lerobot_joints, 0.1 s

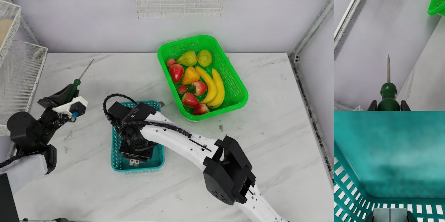R joints 55 140 125 -72 -16 63, 240 121 53, -20 19 -96, -15 -98 -16, 32. L joints 14 88 30 57 34 60, 415 309 210, 94 -35 -3, -20 -47 -86, 22. Camera 23 18 799, 48 0 -88, 0 -100 1
{"right_j1.pos": 55.1, "right_j2.pos": 140.1, "right_j3.pos": 125.1, "right_j4.pos": -72.4, "right_j5.pos": -15.8, "right_j6.pos": 63.1, "right_grip.pos": 34, "left_j1.pos": 14.4, "left_j2.pos": 88.3, "left_j3.pos": 29.8, "left_j4.pos": 56.7, "left_j5.pos": 34.4, "left_j6.pos": 59.6, "left_grip.pos": 24}

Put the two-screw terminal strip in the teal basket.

{"right_j1.pos": 54.8, "right_j2.pos": 140.8, "right_j3.pos": 122.2, "right_j4.pos": -69.1, "right_j5.pos": -14.6, "right_j6.pos": 62.9, "right_grip.pos": 0, "left_j1.pos": 14.4, "left_j2.pos": 88.3, "left_j3.pos": 29.8, "left_j4.pos": 56.7, "left_j5.pos": 34.3, "left_j6.pos": 59.6, "left_grip.pos": 0}
